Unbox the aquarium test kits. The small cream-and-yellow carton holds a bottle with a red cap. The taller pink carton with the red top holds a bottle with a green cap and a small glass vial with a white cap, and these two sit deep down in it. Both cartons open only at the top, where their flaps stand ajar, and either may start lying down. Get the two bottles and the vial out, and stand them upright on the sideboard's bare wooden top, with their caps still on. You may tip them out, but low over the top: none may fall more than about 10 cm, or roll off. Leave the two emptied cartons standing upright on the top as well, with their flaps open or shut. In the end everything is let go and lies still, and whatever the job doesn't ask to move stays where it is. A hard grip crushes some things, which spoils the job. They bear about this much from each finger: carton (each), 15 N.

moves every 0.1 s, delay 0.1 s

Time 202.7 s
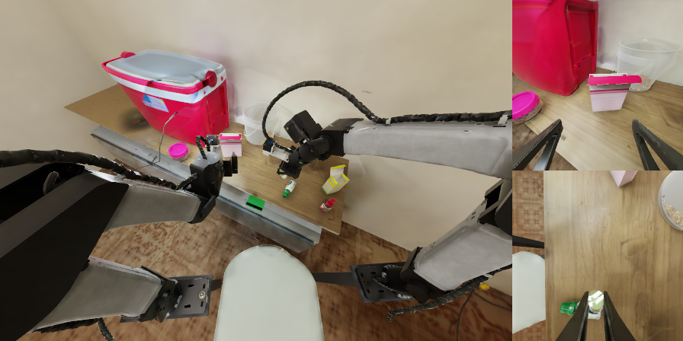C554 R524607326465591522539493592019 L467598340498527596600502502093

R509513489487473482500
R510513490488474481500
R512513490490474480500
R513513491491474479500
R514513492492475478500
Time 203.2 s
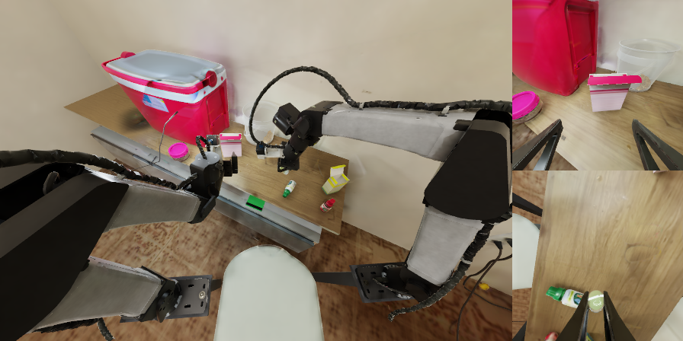C554 R525608329481598509510493599019 L467598340498527596600502502093

R514513492493475478500
R513513491494475478500
R512512490495475478500
R512512491496475478500
R512512492498476478500
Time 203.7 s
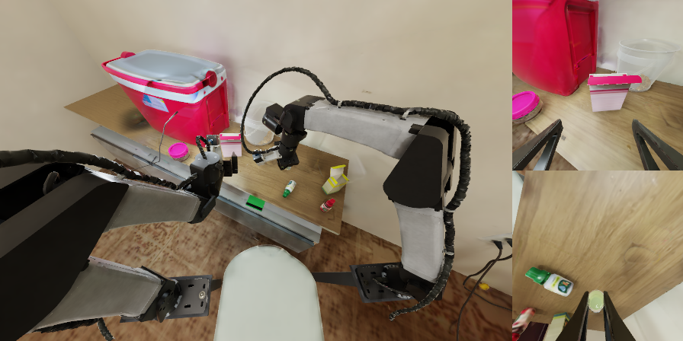C554 R527609332501600509481492598019 L467598340498527596600502502093

R512512493499476478500
R511511494500476478500
R510512496501477479500
R509513497501478480500
R508517496500482483500
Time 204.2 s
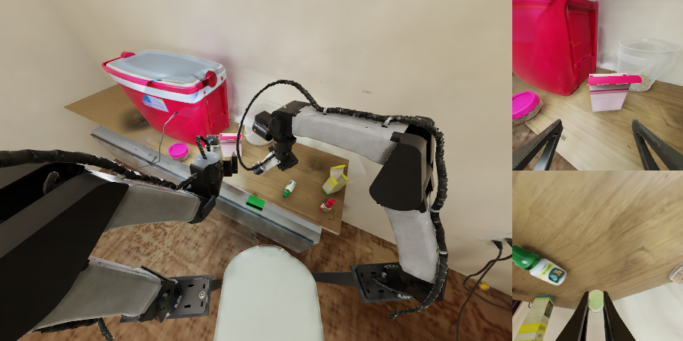C554 R528610333519596519454492588019 L467598340498527596600502502093

R508522495499485485500
R508527494498489488500
R506528494497492491500
R503527494496495494500
R502526493496496495500
